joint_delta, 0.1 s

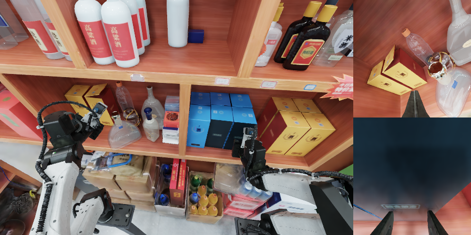R joints 18 77 17 34 19 8, 346 -251 104, 91 -4 -40, -4 -100 1, 45. L joints 26 42 39 -15 22 47, 289 382 279, 96 6 -29, -14 -78 -61, 0. Camera -107 12 734, 68 7 -73, 11 -99 0

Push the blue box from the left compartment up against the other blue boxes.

R522352500350503512501
